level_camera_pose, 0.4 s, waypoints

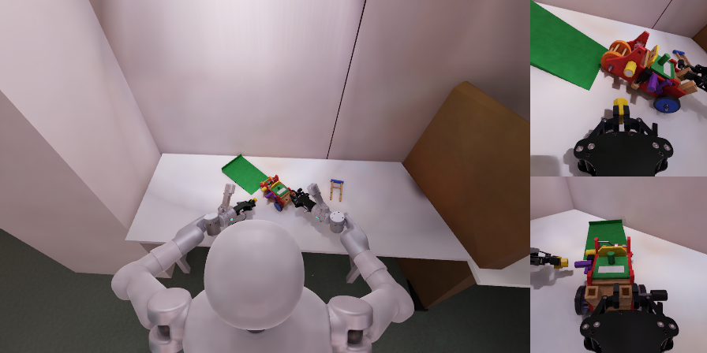R 127 1030 722, -65 22 73, 75 2 66, 18. L -80 1060 703, 60 39 70, 80 -40 -45, 6. Camera 1109, -1 78 63, 100 1 0
R532758430435522573575502566018 L480765426560539570580460455006

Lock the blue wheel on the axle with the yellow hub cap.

R532758430435522573575502566004 L493766418577528558561440448000
